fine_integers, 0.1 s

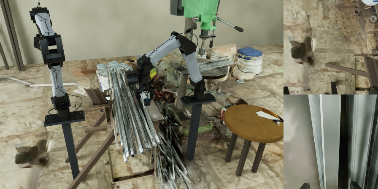R -36 -38 -16, -1 -1 -100, 7 100 -1, 45. L 272 441 252, 49 -1 -87, 1 -100 2, 92. Camera -1092 251 686, 84 -22 -50, -25 -97 0
-3621,-3827,-1618,-1171,-31345,96,4499,27192,44134,25184,30255,221,7836,9220

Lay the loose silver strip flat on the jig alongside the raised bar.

-3603,-3741,-1374,-1200,-31356,137,4356,27195,44133,25190,30254,219,7841,9220
